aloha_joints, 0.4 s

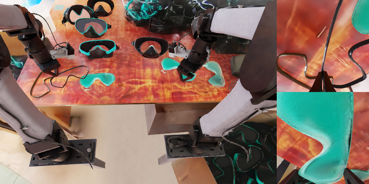R joints -4 93 63 -58 1 -49, 282 -251 76, 2 0 -100, 70 -72 2, 77. L joints 15 107 74 -58 1 66, 318 319 50, -3 -1 -100, -78 -63 3, 4. Camera -85 -3 555, 51 -6 -86, -6 -100 3
[0.263, 1.873, 1.296, -1.010, 0.009, 1.153, 0.04, -0.077, 1.627, 1.103, -1.016, 0.018, -0.852, 0.83]

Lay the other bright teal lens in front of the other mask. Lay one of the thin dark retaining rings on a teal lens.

[0.125, 1.848, 1.257, -0.978, 0.013, 1.191, 0.00, 0.138, 1.688, 1.101, -0.973, 0.023, -1.020, 0.72]
